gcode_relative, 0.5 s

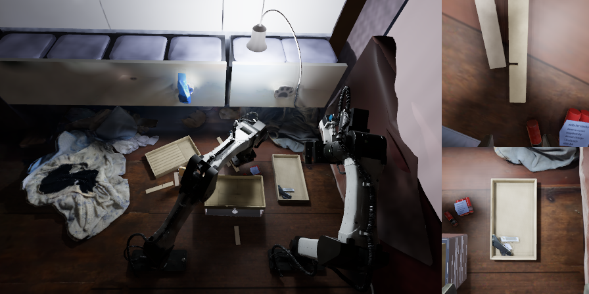R 270 -294 310, 46 -1 -89, -1 -100 0, 94. L 376 -56 73, 10 6 -99, 43 -90 -1, 36. Camera -132 49 943, 56 -2 -83, -1 -100 2

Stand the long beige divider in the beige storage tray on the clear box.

T2 G91 G1 X19.7 Y1.5 Z-39.5 A-3.7 B4.4 C-1.0 S36.2
